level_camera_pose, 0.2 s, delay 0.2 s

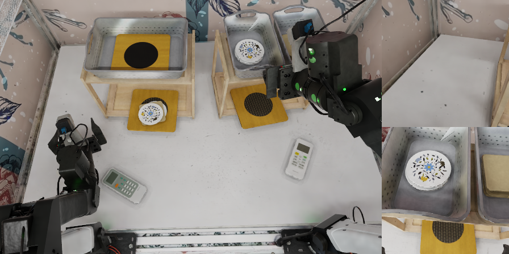R 217 495 384, -14 63 77, 98 -4 20, 92. L -341 697 338, -37 19 91, 93 3 37, 93. Camera 808, 0 90 44, 100 0 0
R554624346486563577598496520092 L415674334463519591593503537093

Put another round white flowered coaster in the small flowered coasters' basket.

R545622339487553584599500516093 L414675332464521591593504536093
